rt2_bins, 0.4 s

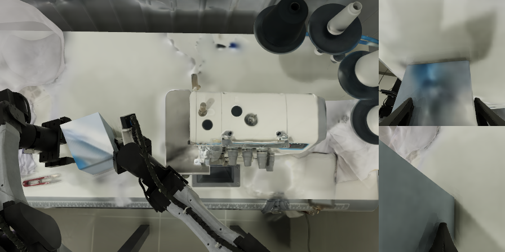R 366 208 74, 49 63 -61, 39 -78 -49, 0. L 353 315 73, -8 -50 -86, 99 7 -13, 77. Camera 286 29 925, 15 -1 -99, 1 -100 2

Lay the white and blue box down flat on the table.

0 114 105 163 124 130 128 214 124 142 140 144 128 138 19
